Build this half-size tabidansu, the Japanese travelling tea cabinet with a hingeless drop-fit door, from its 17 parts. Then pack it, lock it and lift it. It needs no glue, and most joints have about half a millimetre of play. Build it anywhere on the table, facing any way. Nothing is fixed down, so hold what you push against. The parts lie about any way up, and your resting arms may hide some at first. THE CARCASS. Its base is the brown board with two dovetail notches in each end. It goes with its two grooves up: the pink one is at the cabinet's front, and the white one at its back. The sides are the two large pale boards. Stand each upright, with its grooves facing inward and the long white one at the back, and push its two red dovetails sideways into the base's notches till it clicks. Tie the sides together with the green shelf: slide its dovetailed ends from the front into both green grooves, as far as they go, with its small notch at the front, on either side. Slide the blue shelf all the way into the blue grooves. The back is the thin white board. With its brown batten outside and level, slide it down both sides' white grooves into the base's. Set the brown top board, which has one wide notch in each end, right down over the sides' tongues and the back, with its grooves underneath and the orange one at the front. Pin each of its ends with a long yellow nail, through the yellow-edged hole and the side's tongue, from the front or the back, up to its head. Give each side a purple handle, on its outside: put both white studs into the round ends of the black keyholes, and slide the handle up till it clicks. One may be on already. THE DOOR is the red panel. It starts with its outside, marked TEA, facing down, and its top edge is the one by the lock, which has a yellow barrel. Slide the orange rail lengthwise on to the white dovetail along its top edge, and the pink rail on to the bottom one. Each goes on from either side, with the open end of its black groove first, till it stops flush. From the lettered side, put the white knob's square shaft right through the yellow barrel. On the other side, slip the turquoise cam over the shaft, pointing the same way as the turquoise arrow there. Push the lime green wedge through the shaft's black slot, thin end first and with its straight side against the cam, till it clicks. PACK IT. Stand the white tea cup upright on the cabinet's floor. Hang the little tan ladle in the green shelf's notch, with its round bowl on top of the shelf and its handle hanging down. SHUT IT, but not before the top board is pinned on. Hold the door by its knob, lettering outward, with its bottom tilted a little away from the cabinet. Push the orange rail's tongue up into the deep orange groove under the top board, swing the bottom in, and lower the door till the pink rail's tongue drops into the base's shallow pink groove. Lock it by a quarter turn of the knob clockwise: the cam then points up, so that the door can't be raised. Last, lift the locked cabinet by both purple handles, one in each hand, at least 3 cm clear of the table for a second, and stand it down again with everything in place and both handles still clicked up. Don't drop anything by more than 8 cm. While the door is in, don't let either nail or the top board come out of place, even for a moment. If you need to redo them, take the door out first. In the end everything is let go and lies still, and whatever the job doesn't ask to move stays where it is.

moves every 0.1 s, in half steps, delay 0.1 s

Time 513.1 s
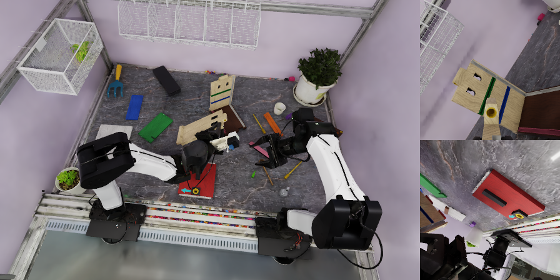C560 R544683336429570510527540412055 L516680365545505589549582471012

R460492557436518535500 L484568482528492549490
R457494561435518533500 L486574481524494550490
R462488536447514530500 L487560487516494538490
R457488533449512530500 L489558489512498535490
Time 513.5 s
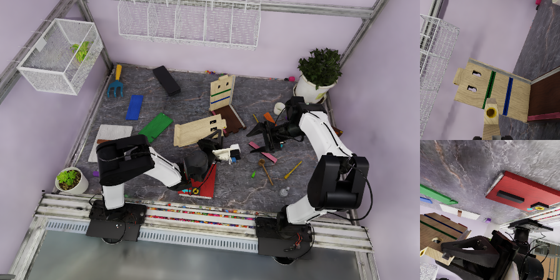C560 R541686349424565501517520404055 L516688362543502590532593483012

R454488537447512530500 L489562489508500531490
R454488539449510528500 L488566487504500532490
R454496539451510526500 L489562489501500528490
R457494529454510523500 L489548491500498522490
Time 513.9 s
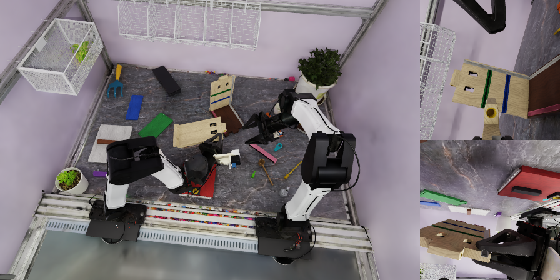C560 R538689359421561495512507401055 L516692361543502590524596487012

R459492527458510521500 L487538493500498518490
R462492518462508520500 L487540495500498518490
R468490504466506520500 L487540495498498518490
R472490499470504517500 L487540495498498518490
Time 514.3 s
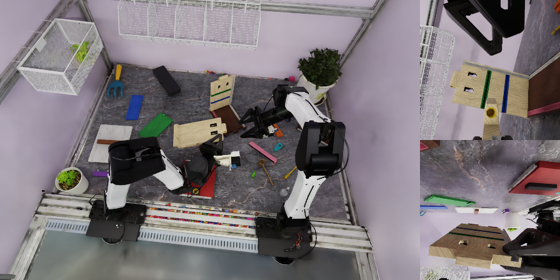C560 R535691366419558492509499400055 L516692361543501590522597488012

R472490497472504517500 L487536495498498516490
R472490499474502517500 L492526497499498512490
R472492497474502517500 L496516498499498506490
R474492499474502517500 L498506500
